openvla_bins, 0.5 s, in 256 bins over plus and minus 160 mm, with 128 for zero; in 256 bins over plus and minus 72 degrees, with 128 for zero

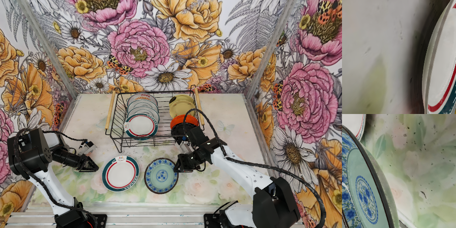R 23 240 784, -63 55 55, 73 19 65, 4. L -370 268 890, 80 47 37, 57 -40 -72, 29. Camera 882, 0 -63 -77

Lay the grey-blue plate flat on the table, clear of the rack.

126 171 142 118 130 135 0 128 128 128 128 128 129 83
